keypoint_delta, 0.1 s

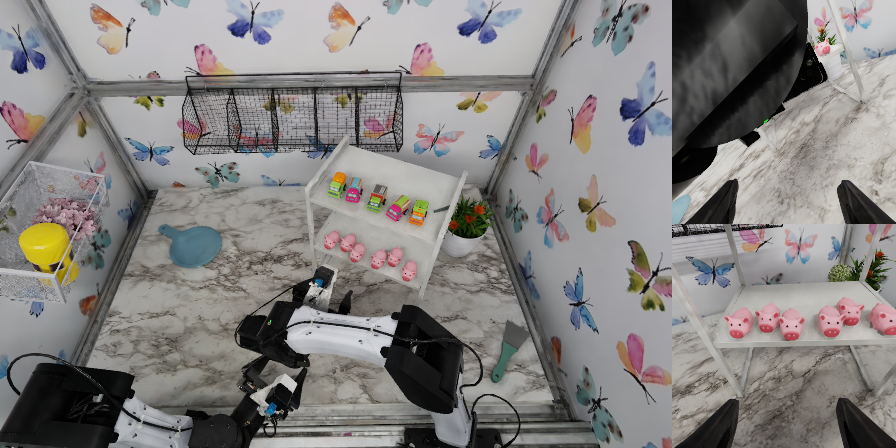R -9 700 393, 41 29 87, 90 3 -43, 70. L -98 737 251, 53 2 85, 73 49 -47, 70. Camera 893, 0 77 63, 100 0 0

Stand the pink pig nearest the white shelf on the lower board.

R502495493495492503504489501 L500500500503502497497498502
